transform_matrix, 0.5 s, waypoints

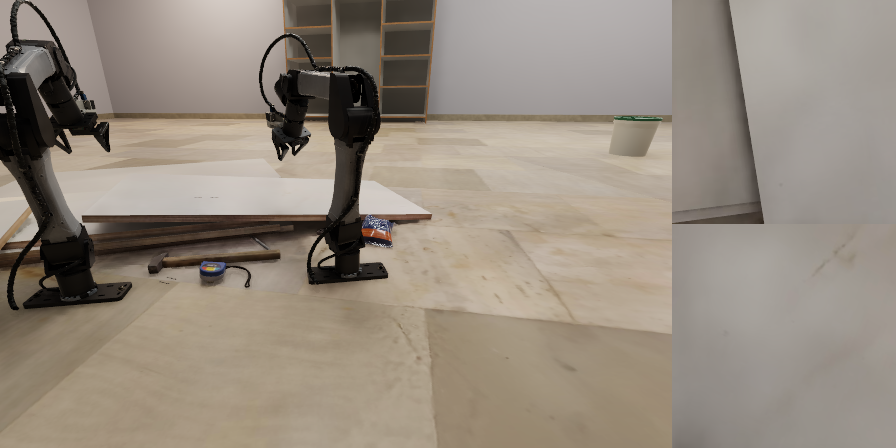R 322 -179 254, 51 19 -84, 56 -82 15, 50. L 272 354 295, 45 0 -89, 1 -100 1, 93. Camera -738 -174 430, 92 -14 -36, -15 -99 -1
right matrix: 0.655 0.556 0.511 0.322 0.544 -0.817 0.191 -0.179 0.524 0.153 -0.838 0.254; gripper: 0.050
left matrix: 0.894 0.012 0.448 0.272 0.016 -1.000 -0.005 0.354 0.447 0.011 -0.894 0.295; gripper: 0.093

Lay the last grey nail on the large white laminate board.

right matrix: 0.662 0.539 0.520 0.316 0.528 -0.829 0.187 -0.184 0.532 0.151 -0.833 0.259
left matrix: 0.894 0.012 0.448 0.272 0.016 -1.000 -0.005 0.354 0.448 0.012 -0.894 0.296
